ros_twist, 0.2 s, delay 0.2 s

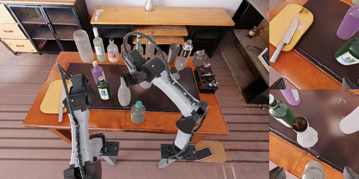R 291 58 325, 48 28 -83, 50 -86 0, 77. L 218 329 281, 58 42 -70, 59 -81 0, 76. Camera -178 32 910, 57 2 -82, 4 -100 1

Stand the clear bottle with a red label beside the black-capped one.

right_twist: {linear: {x: 0.011, y: 0.035, z: -0.007}, angular: {x: 0.00, y: 0.00, z: 0.00}}
right_gripper: {position: 0.076}
left_twist: {linear: {x: -0.037, y: 0.021, z: 0.013}, angular: {x: 0.01, y: -0.11, z: -0.07}}
left_gripper: {position: 0.076}
